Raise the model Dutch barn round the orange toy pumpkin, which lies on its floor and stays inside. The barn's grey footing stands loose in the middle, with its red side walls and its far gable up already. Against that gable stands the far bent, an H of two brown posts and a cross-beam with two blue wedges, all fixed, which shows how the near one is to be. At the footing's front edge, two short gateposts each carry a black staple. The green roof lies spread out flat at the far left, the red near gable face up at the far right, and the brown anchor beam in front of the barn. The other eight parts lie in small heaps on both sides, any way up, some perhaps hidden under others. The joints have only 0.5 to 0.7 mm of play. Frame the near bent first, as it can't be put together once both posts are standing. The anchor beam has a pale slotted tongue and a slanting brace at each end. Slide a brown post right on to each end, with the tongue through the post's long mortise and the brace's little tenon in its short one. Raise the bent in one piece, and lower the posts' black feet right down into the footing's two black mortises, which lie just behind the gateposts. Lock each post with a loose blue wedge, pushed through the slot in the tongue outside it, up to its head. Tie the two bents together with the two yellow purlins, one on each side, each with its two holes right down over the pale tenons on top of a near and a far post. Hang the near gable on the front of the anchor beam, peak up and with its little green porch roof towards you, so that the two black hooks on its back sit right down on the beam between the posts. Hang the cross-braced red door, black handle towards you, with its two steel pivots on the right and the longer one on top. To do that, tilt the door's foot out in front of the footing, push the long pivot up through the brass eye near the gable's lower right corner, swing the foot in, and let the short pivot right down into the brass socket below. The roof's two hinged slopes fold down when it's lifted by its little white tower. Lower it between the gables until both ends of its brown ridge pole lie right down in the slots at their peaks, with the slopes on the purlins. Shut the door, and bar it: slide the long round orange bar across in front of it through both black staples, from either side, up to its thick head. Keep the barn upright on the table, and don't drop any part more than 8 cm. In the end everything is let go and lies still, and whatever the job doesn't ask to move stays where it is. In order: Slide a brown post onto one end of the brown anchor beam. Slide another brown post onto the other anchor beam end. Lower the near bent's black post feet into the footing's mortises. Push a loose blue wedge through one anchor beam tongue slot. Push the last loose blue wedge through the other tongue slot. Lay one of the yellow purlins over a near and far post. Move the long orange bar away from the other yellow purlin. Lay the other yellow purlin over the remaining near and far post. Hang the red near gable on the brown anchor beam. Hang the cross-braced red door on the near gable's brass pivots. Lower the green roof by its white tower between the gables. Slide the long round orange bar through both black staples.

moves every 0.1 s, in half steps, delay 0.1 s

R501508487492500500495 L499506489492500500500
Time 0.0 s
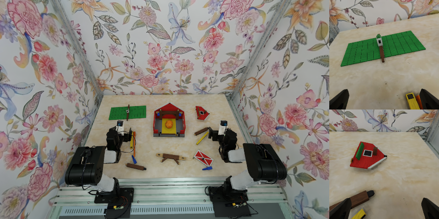C549 R589696382499534594600498501092 L431696377497535594599515498092

R503516476482500500495 L500514476483498498500
R499504456473502500488 L504502457474496498487
R496492442467504500491 L504490445469494499487
R491480424459504498486 L508480426460490496484
R487480413450506498490 L511478416453488495490
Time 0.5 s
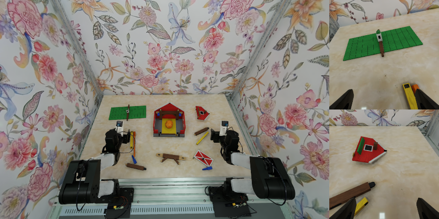C549 R588693376500542591600498501077 L431693372496542591599515497077

R481482407443508497488 L515482411446484494488
R480492403438510497493 L518494406439482493493
R490516421445510499500 L509518422446484494500
R492506420448510498493 L509510422447484496494
R486484420452510497493 L516490420450484495494
